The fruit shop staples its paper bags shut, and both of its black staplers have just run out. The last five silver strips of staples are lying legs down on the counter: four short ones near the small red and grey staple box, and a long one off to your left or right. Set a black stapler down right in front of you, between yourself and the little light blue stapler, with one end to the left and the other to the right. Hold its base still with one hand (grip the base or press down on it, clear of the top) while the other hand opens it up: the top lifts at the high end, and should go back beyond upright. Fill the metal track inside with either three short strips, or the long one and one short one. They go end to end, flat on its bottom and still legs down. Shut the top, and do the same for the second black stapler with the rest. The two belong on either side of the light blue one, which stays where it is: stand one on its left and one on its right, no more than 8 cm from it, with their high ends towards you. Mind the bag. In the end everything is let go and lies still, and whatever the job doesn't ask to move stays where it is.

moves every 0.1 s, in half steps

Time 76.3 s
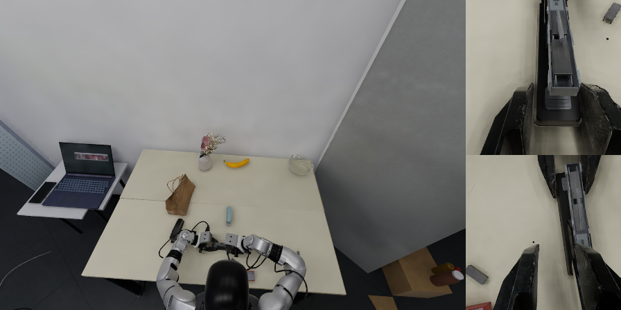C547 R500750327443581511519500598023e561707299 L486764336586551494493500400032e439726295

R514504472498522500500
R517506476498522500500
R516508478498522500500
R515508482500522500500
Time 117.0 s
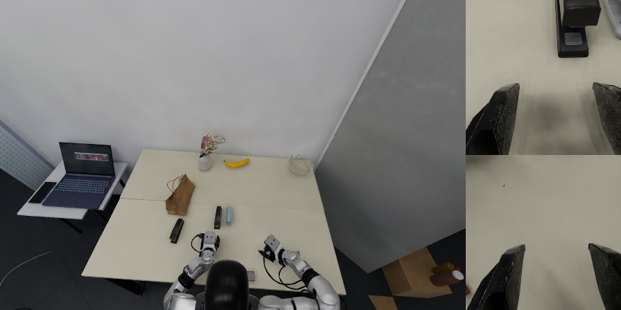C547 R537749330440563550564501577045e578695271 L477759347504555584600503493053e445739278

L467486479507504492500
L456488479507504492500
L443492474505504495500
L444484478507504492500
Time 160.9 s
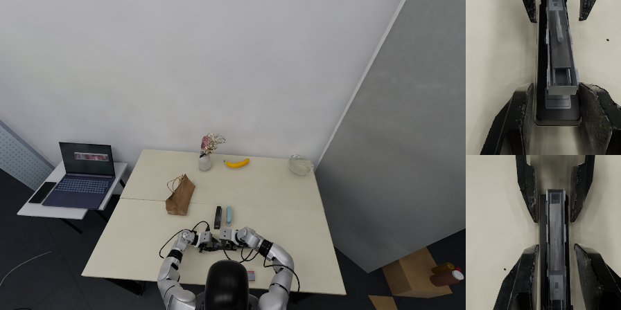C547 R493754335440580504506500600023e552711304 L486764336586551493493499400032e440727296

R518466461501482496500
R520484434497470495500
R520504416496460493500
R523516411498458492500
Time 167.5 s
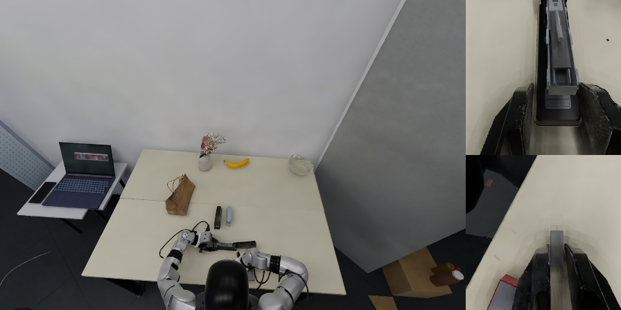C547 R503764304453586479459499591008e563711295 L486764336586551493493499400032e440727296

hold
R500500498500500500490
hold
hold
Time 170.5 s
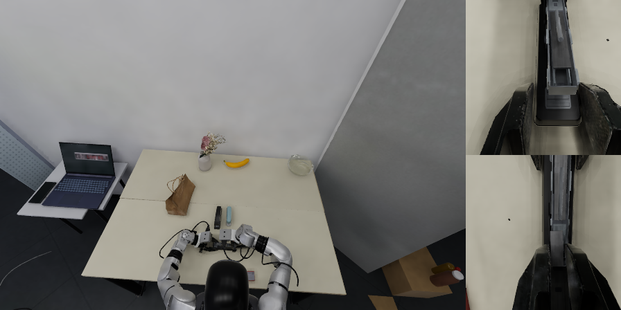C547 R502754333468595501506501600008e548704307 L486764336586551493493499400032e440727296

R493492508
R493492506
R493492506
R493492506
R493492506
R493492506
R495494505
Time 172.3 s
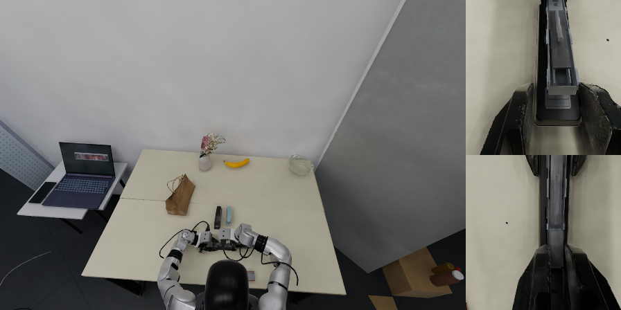C547 R501753334468595502505500600008e547703308 L486764336586551493493499400032e440727296

R500512500
R502514500
R502514500
R502514500
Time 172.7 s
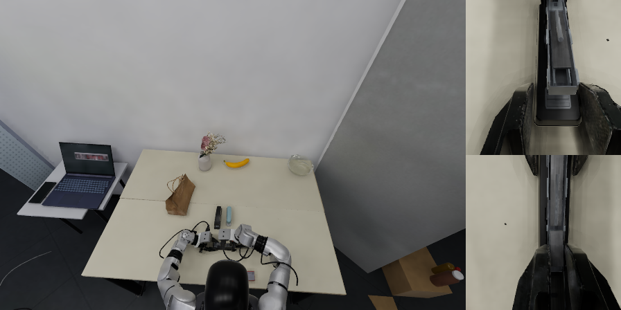C547 R501755334467595502505500600008e547704308 L486764336586551493493499400032e440727296

R502514500
R502514500
R502514498
R502514498
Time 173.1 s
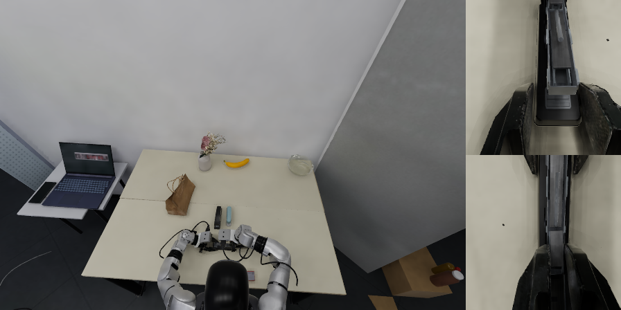C547 R501756334467595502505500600008e547705308 L486764336586551493493499400032e440727296

R502514498
R502514498
R502514498
R500500500
hold
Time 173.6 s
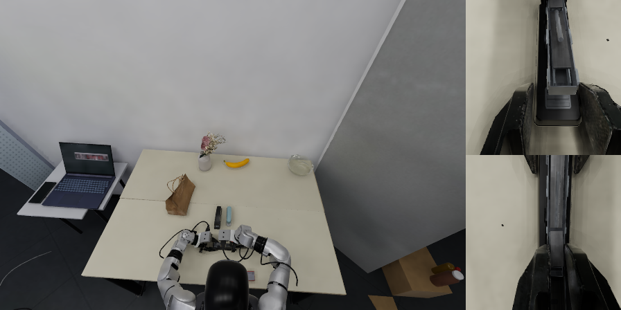C547 R501757334467595502505500600008e547705307 L486764336586551493493499400032e440727296

R502500498
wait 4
R496500499
R490498500500500502492
R490500500
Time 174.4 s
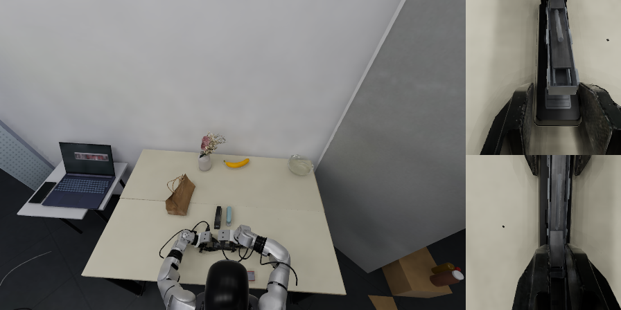C547 R500756334468595502504499600008e547705308 L486764336586551493493499400032e440727296

R492500500
R496500501
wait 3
R496500499
hold
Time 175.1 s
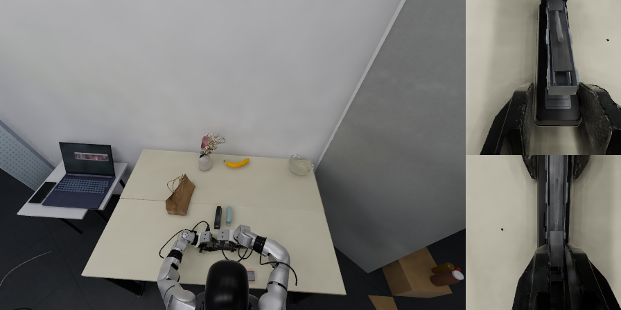C547 R500756334467594502505499600008e546706308 L486764336586551493493499400032e440727296

hold
hold
R498500498500500500514
R500500498500500500514
R500500500500500500511
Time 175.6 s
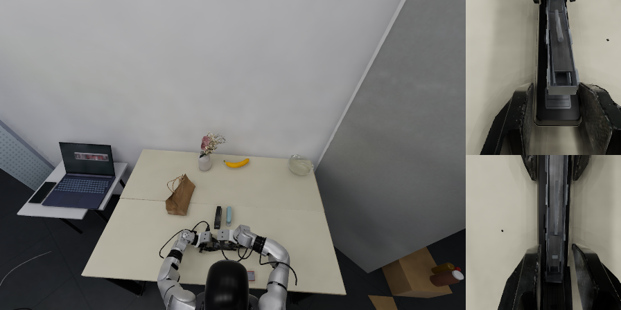C547 R500756334467594502505499600020e546706308 L486764336586551493493499400032e440727296

hold
hold
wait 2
R506474507
R511446514
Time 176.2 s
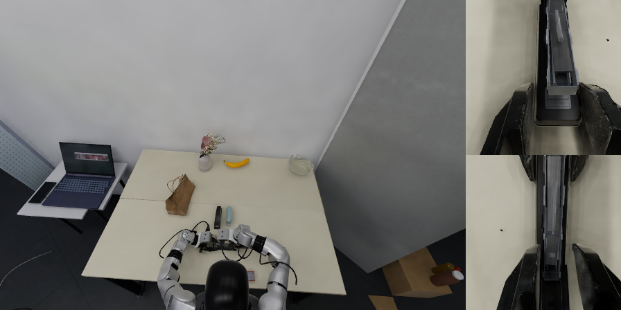C547 R500754335467594503504498600021e547704308 L486764336586551493493499400032e440727296

R533430519499504513500
R552432523498508521500
R563444515501506531500
R558456502501504533500
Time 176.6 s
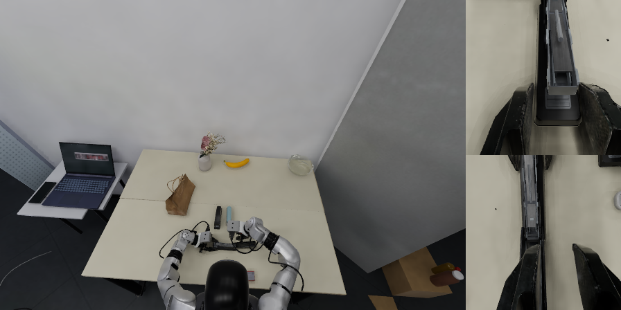C547 R510743339457590505510499600021e556699304 L486764336586551493493499400032e440727296

R557470489501502534500
R559472489504504536500
R557478489506504536500
R551480489505502534500
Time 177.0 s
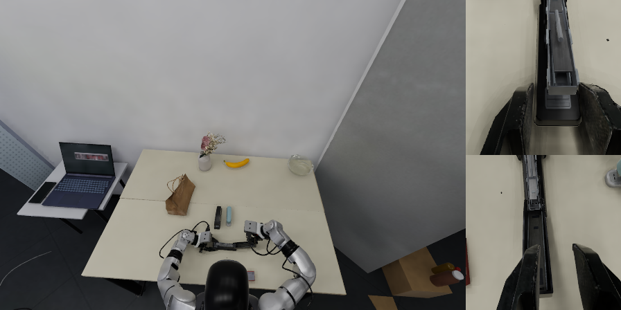C547 R521741337441580508514500599021e567701294 L486764336586551493493499400032e440727296

R545484490507502531500
R547488490505504532500
R545492490505506532500
R545492492506506529500
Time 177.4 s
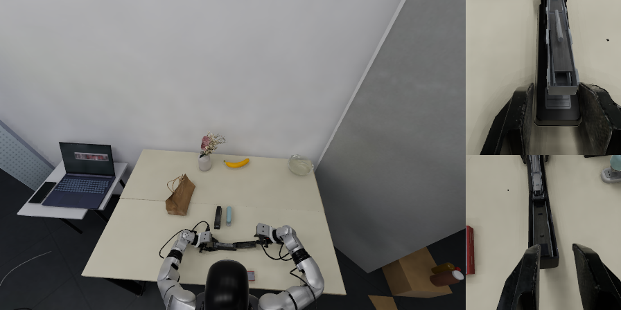C547 R529740335428569511516501599021e572703286 L486764336586551493493499400032e440727296

R543496491508506529500
R543500491508506529500
R539508489506508529500
R537514490506508529500
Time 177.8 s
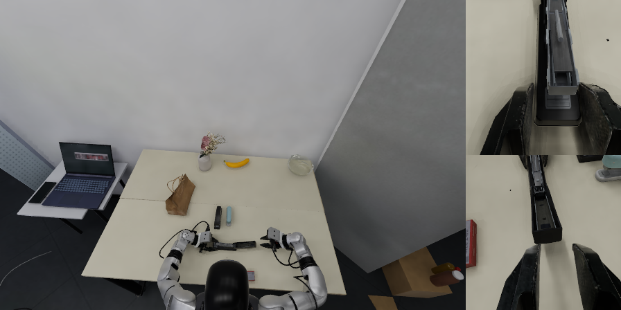C547 R536743333419556516520501598021e574707281 L486764336586551493493499400032e440727296

R521530491507508531500
R509542494509508531500
R503532495507506521500
R496526499505504511500
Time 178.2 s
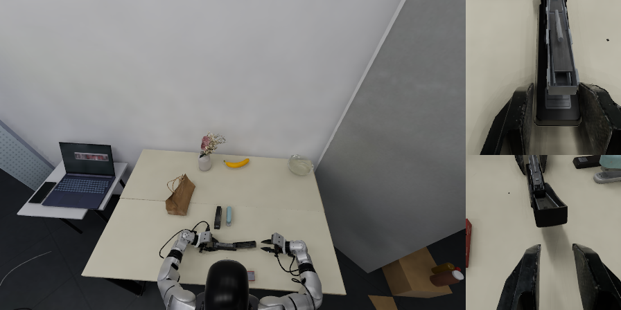C547 R537749332412542521523500597021e572714279 L486764336586551493493499400032e440727296

R486524501501502506500
R479530498
R487532497
R489528494498502500500
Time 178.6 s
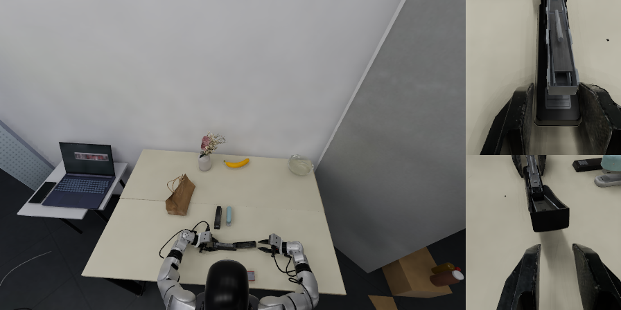C547 R533752333411539522523500597021e570717280 L486764336586551493493499400032e440727296

R490524494
R492522493
R493522495496500501500
R492522493
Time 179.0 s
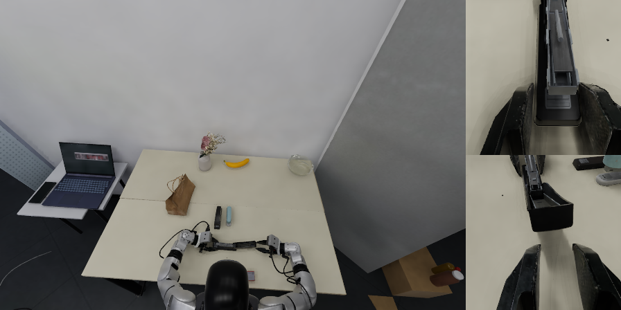C547 R532755333410538522524500597021e569719280 L486764336586551493493499400032e440727296

R492520493
R497512495
R499510494
R501506494
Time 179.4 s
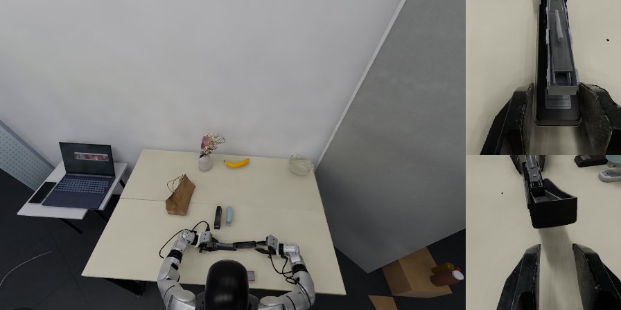C547 R531756333410538522524501597021e568720281 L486764336586551493493499400032e440727296

R501506494
R501506494
R501506494
R501506494
R501506494
R501506494
R501506494
R501506494
R501504496
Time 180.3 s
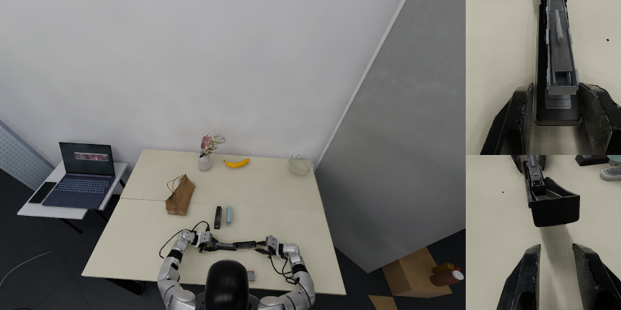C547 R531756332410538522524501597021e568720281 L486764336586551493493499400032e440727296

hold
hold
hold
R502502498500500500488
R502500498500500500488
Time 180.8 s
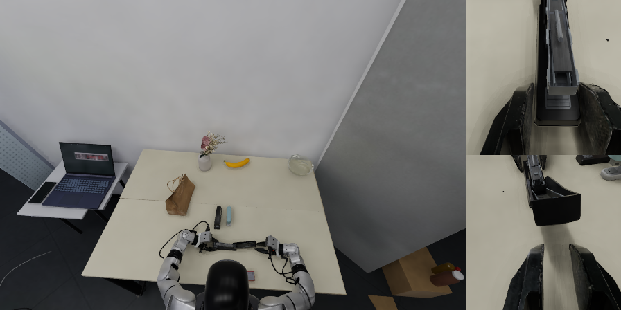C547 R531756332410538522524501597012e568720281 L486764336586551493493499400032e440727296

R500500500500500500493
hold
hold
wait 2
R494474499
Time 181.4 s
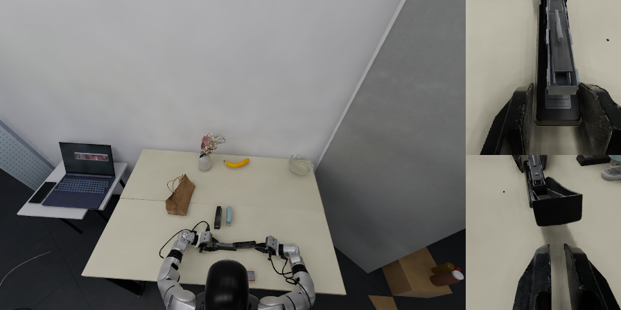C547 R531756332410538522524501597008e569719280 L486764336586551493493499400032e440727296

R486448501
R467428501
R452424504
R460446503
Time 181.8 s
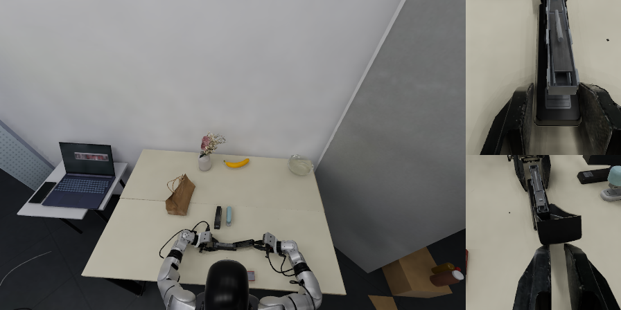C547 R526747332411540521523501597008e572714279 L486764336586551493493499400032e440727296

R454452504
R448454505501498504500
R432452507501494496500
R426460506498492490500
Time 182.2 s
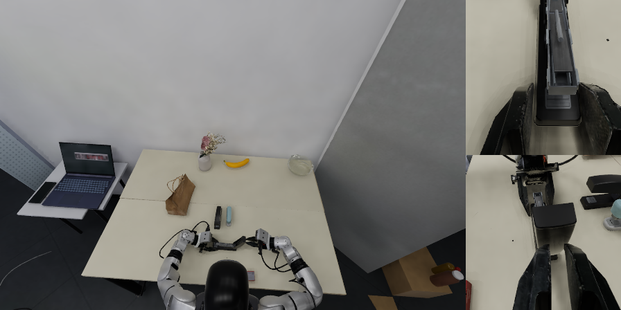C547 R517739334411541520521499598008e572712282 L486764336586551493493499400032e440727296

R420480501494490483500
R418492500492490481500
R422508499493490477500 Le492492502
R426520500493490477500 Le492490502
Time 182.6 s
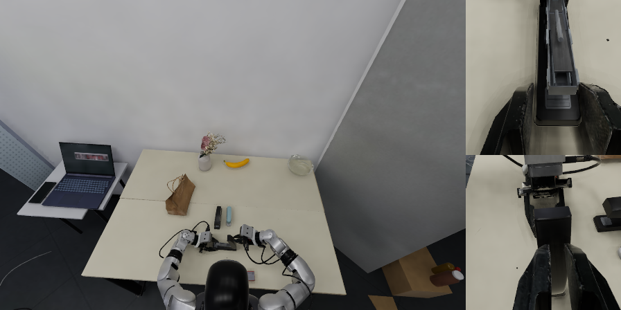C547 R502737334415551512515501599008e567710291 L486764336586551494493500400032e440726296

R431532501494490475500
R440538505496492474500
R464530506498494482500
R475532506499496484500
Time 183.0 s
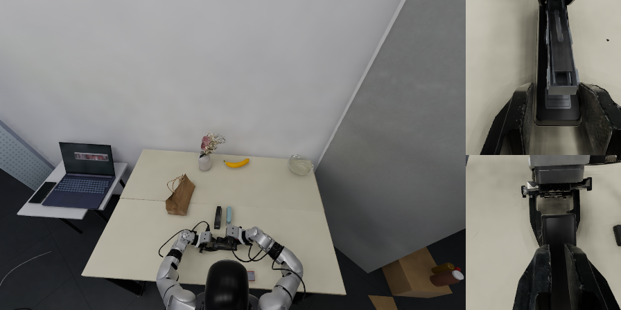C547 R492743334421561506509502600008e558711299 L486764336586550494493500400032e439726296

R477530507501498485500
R470530505501496487500
R481522506502498489500
R485518505502500491500
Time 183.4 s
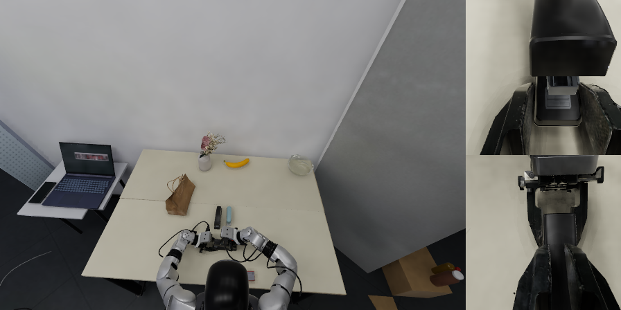C547 R488748334426567504507502600008e554712302 L486764336586550494493500400032e439726296

R487514507503500493500
R487514505503500493500
R489510506503500495500
R489508505503500495500
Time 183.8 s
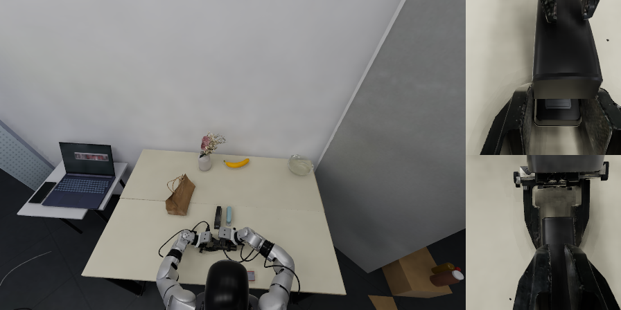C547 R487750335427569504507502600008e552713303 L486764336586550494493500400032e439726296

R491514504
R492518502501500494500
R496518499499500494500
R502518498498500492500
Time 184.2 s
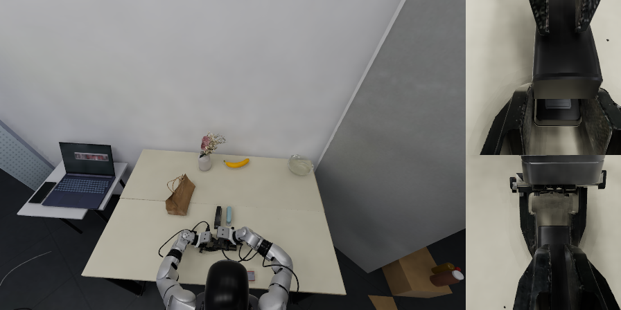C547 R485750336427569505506499600007e550713304 L486764336586550494493500400032e439726296

R503516497499502494500
R503516495497502495500
R503516495497502495500
R503516497497502495500
R503516497497502495500
R503516497497502495500
R503516495497502495500
R503516495497502495500 Le486476511
R503516495497502495500 Le483450526
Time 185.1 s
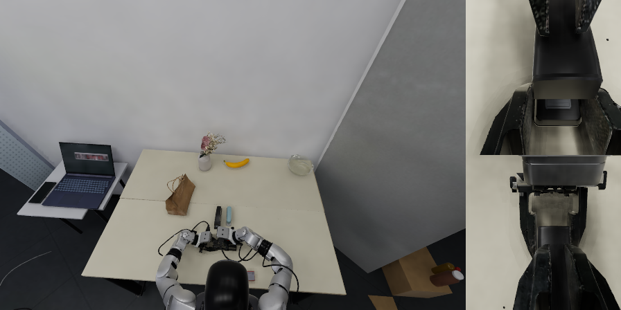C547 R485750336427569505506499600007e550713304 L486764336585551493492499400032e438724297

R505516497497502495500 Le486448528
R505516495497502495500 L501502496
R505516495496502493500 L501502496
R507516494496502493500
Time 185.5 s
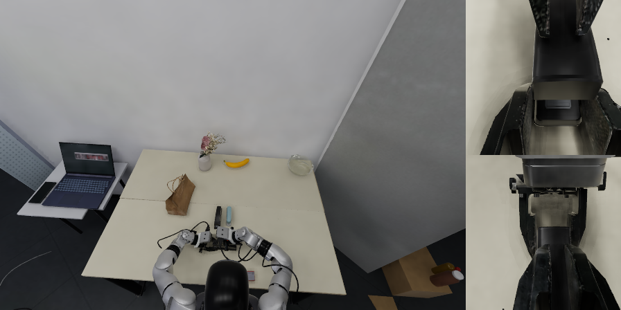C547 R484750336427569506506499600007e550713304 L486764336586551494493500400032e437718301

R507516494494502493500
R507516496495502495500
R507516494495502495500
R507516494497500495500
R505516495497500495500
R507516496497502495500
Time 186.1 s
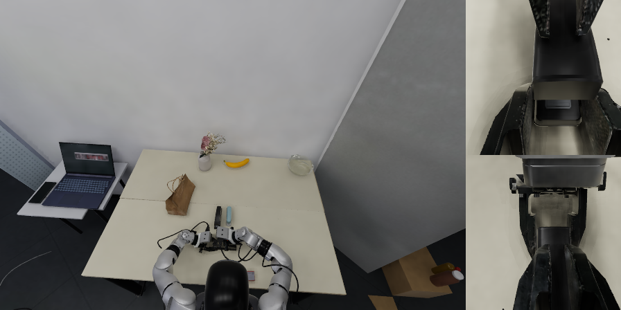C547 R484750336427569506506498600007e551713303 L486764336586551494493500400032e437718300

R525500494495506497538
R546482494496510499538
R567484489495520505525
R568482491500528516506
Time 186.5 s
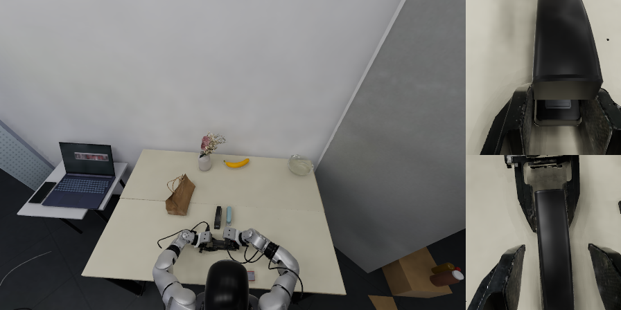C547 R495751335430570510516501599045e557712299 L486764336586551494493500400032e437718301

R544484494503520516500
R545480498507520515500
R551480501507522515500
R553484501506522511500
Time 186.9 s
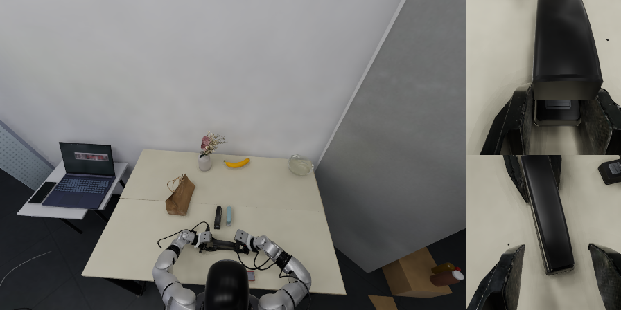C547 R506751333428566522530502595045e566713290 L486764336586551494493500400032e437718300

R551478501506522511500 L502484500
R559478499506524511500 L502468500
R562482501506522509500 L502462502
R558478502508520508500 L524466515507492496490
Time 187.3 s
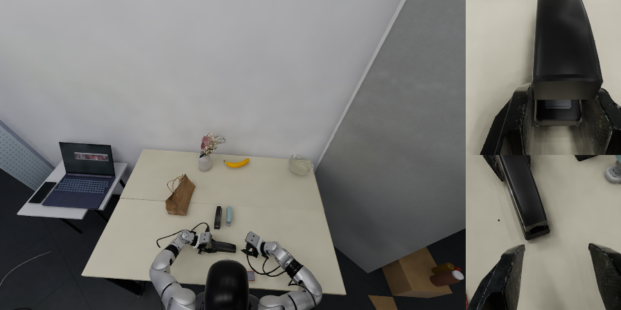C547 R517751332430564532543502590045e573711281 L486762334585552491492496400032e435716300

R564478502508522507500 L546472521509488496490
R567480499505522505500 L549478520507486496490
R568474501505520505500 L544482523507484496490
R572474501505518503500 L541482526507480496490
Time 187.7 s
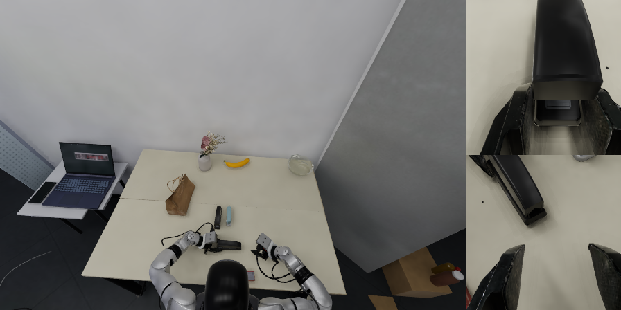C547 R530749331435563542555501584045e576706272 L493762335585553498500496400032e435715300

R576476502502518502500 L541480526507480496490
R574472500502516502500 L539478526507478496490
R576466500504514501500 L537478529507476496490
R575464498504512501500 L537476529507476494490
